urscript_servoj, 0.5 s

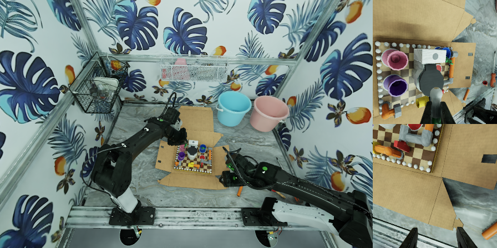R joints 53 58 38 -47 3 45, 144 -129 109, 26 30 -92, 15 -95 -27, 47. L joints -20 94 74 -43 25 -33, 321 70 166, 18 -55 -82, -2 -83 55, 11. Camera -135 84 854, 64 -2 -76, 0 -100 3
servoj([0.9170, 1.0115, 0.6711, -0.8125, 0.0441, 0.7913]) # right
rq_move(127) # right
servoj([-0.3486, 1.6404, 1.2912, -0.7436, 0.4292, -0.5764]) # left
rq_move(226) # left

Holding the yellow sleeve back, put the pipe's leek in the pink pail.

servoj([1.0931, 1.0167, 0.6447, -1.0800, 0.2542, 1.3985]) # right
rq_move(125) # right
servoj([-0.3243, 1.7638, 1.4191, -0.8729, 0.4247, -1.0020]) # left
rq_move(235) # left
